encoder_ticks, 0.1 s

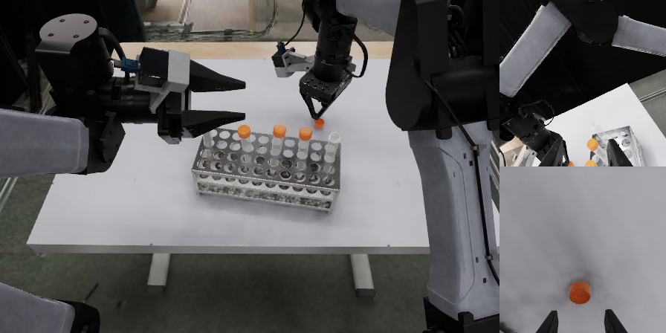R joints 13 139 121 -74 0 -40, 455 -128 45, -2 -1 -100, 80 -61 -1, 39. L joints -6 84 34 50 84 30, 270 32 241, 0 -100 0, -87 0 -49, 38. Camera -56 14 549, 59 0 -81, 0 -100 0
2192,3629,3429,1211,2052,1589,39,1981,3009,2434,2614,3005,2387,38

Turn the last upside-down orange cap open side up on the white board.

2193,3630,3414,1227,2054,1589,40,1981,3009,2434,2612,3005,2386,36
